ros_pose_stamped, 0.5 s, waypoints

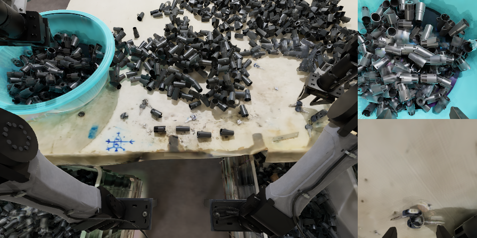R 369 -452 44, -3 2 -100, -45 -89 0, 43. L 423 386 249, 46 21 -86, 14 -98 -17, 59. Camera 52 2 563, 42 1 -91, 1 -100 -1
right_pose: {position: {x: 0.3690, y: -0.4523, z: 0.0438}, orientation: {x: -0.973, y: 0.231, z: 0.015, w: 0.005}}
right_gripper: {position: 0.0425}
left_pose: {position: {x: 0.4227, y: 0.3862, z: 0.2491}, orientation: {x: -0.963, y: -0.047, z: -0.246, w: 0.099}}
left_gripper: {position: 0.0593}

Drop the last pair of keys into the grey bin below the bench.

right_pose: {position: {x: 0.3741, y: -0.4491, z: 0.0141}, orientation: {x: -0.972, y: 0.235, z: 0.004, w: -0.001}}
right_gripper: {position: 0.0427}
left_pose: {position: {x: 0.4226, y: 0.3863, z: 0.2492}, orientation: {x: -0.963, y: -0.047, z: -0.246, w: 0.099}}
left_gripper: {position: 0.0598}
